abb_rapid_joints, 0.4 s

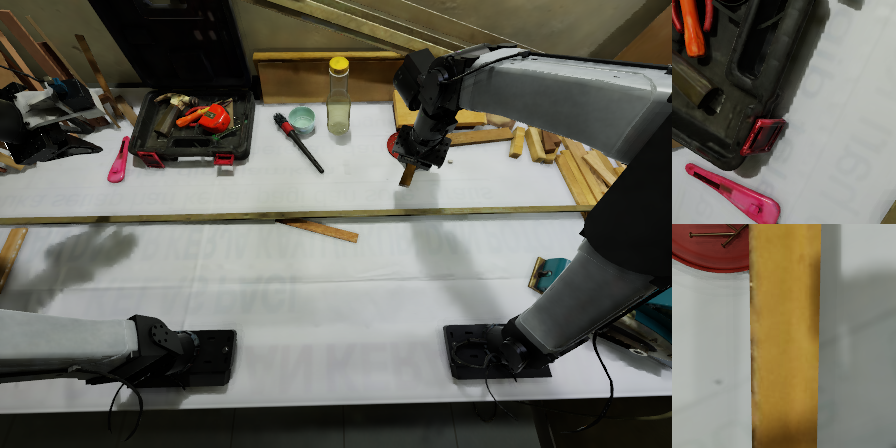R joints 22 117 91 -59 8 47, 385 -178 86, 13 -9 -99, -43 -90 3, 23. L joints 30 99 90 -61 20 96, 369 459 204, 45 -13 -88, -84 -38 -38, 35. Camera 63 10 539, 36 -1 -93, -2 -100 0
T_ROB_R: MoveAbsJ [22.0,116.5,91.0,-59.5,7.6,46.9], vmax, fine, tool0;
T_ROB_R: g_MoveTo 23.3;
T_ROB_L: MoveAbsJ [30.4,99.0,89.9,-60.6,20.2,95.7], vmax, fine, tool0;
T_ROB_L: g_MoveTo 35.3;

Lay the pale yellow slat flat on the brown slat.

T_ROB_R: MoveAbsJ [15.3,119.9,98.3,-62.4,13.6,64.0], vmax, fine, tool0;
T_ROB_R: g_MoveTo 11.1;
T_ROB_L: g_MoveTo 36.0;
